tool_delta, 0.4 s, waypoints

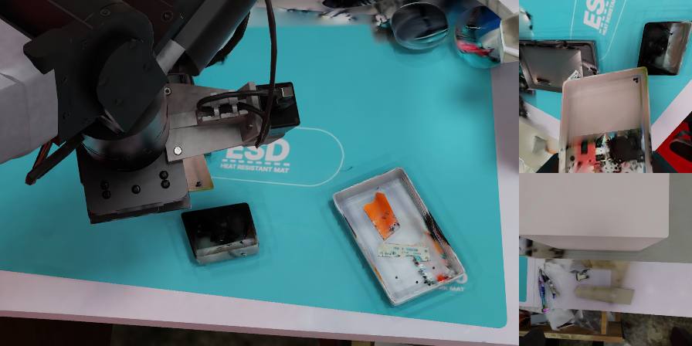R 365 387 257, 1 89 46, 100 2 -6, 92. L -157 570 318, -18 93 31, 16 34 -93, 60. Camera 703, -10 88 46, 99 11 0

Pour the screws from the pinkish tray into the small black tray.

R500500500 L506498498519478535489
